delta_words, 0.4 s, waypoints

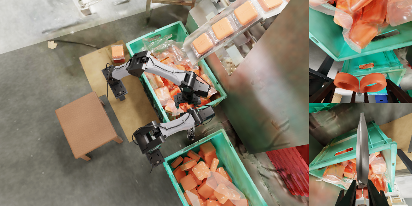R 178 1237 286, -3 95 31, -100 0 -9, 22. L 173 1235 347, 3 95 -31, 99 1 11, 91. Camera 1662, 0 96 28, 100 0 0

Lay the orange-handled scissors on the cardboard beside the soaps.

R right 0 close 22 L down 1 away 2 tipaway 1 open 1
